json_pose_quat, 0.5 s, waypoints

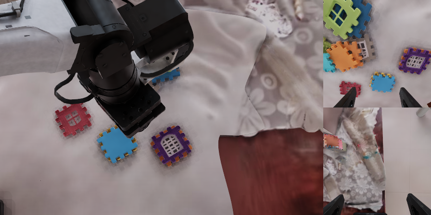R 270 -438 310, 45 2 -89, 1 -100 -2, 95. L 134 92 66, 1 2 -100, -83 -56 -1, 66. Camera -118 13 711, 36 4 -93, -11 -99 -9
{"right": {"position": [0.270, -0.438, 0.310], "rotation": [0.011, -0.972, -0.004, -0.233], "gripper": 0.095}, "left": {"position": [0.134, 0.092, 0.066], "rotation": [0.008, -0.882, 0.471, 0.001], "gripper": 0.066}}

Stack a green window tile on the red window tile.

{"left": {"position": [0.217, 0.051, 0.065], "rotation": [-0.014, -0.989, 0.139, 0.044]}}
